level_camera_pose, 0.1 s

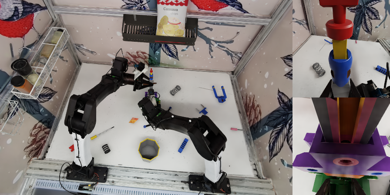R 37 854 484, -4 62 79, 100 -1 5, 29. L 34 704 527, 97 23 -3, -1 -10 -99, 18. Camera 935, 1 85 53, 100 -1 0
R509713371496562579600499505029 L508676382597523497499490401018

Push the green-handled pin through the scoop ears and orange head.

R509714371495563578600500507029 L507676386596526506507500400000
